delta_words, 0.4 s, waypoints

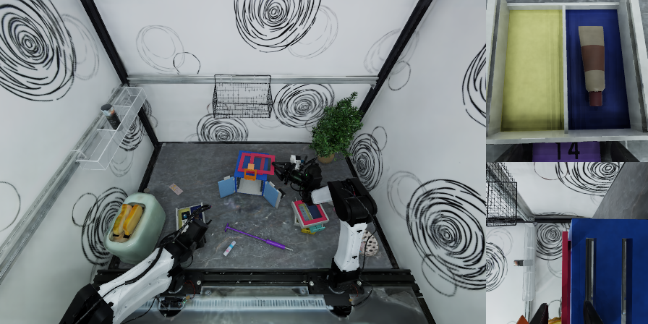R 153 738 586, -83 0 55, 0 100 0, 30. L -217 870 309, -14 83 54, 97 -1 26, 69. Camera 888, 0 77 64, 100 -1 0

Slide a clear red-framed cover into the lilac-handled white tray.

R left 1 up 1 ccw 1 close 30 L tipleft 1 close 29
